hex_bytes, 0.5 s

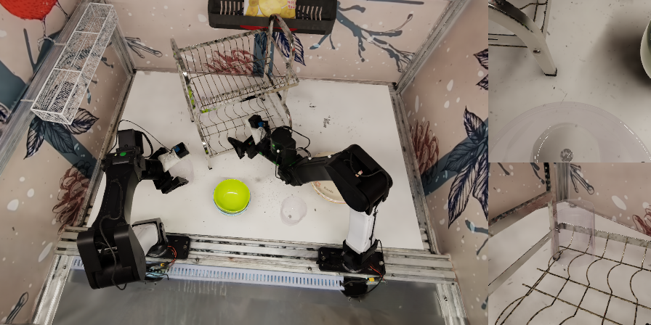R 2 813 548, -72 17 67, 68 2 73, 90. L -193 829 405, 55 77 33, 46 5 -89, 79. Camera 951, 1 88 47, 100 -1 0

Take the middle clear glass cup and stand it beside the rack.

7FD8048068118028060006EF8059527ED7FA806954
